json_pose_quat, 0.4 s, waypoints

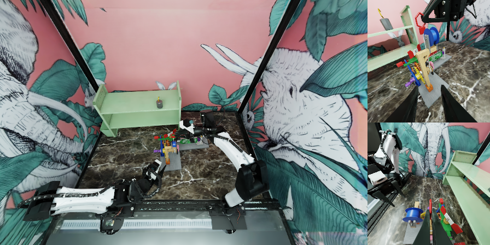R 303 -24 287, -5 97 -23, 99 8 12, 3. L 177 58 184, 86 -46 -23, -50 -86 -15, 41. Camera -106 -46 891, 63 -2 -77, -1 -100 2
{"right": {"position": [0.303, -0.024, 0.287], "rotation": [0.422, -0.503, -0.600, -0.457], "gripper": 0.003}, "left": {"position": [0.177, 0.058, 0.184], "rotation": [0.104, 0.744, -0.247, 0.612], "gripper": 0.041}}

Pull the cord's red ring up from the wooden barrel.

{"right": {"position": [0.301, -0.024, 0.290], "rotation": [0.416, -0.495, -0.604, -0.466], "gripper": 0.000}, "left": {"rotation": [0.102, 0.743, -0.250, 0.612], "gripper": 0.040}}
